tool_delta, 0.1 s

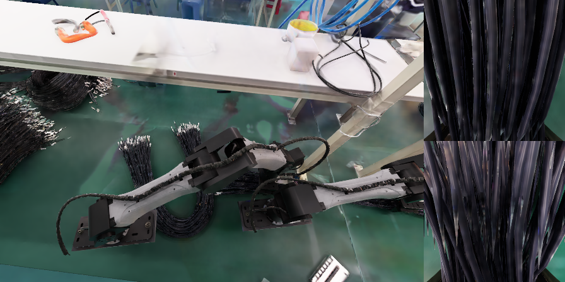R 769 693 180, 17 99 -2, -12 0 -99, 75. L 253 692 240, 12 99 -2, -10 -1 -99, 76. Camera 706, 4 84 54, 100 -5 0

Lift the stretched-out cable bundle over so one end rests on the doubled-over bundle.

R494501512500498501458 L494501509500499500459
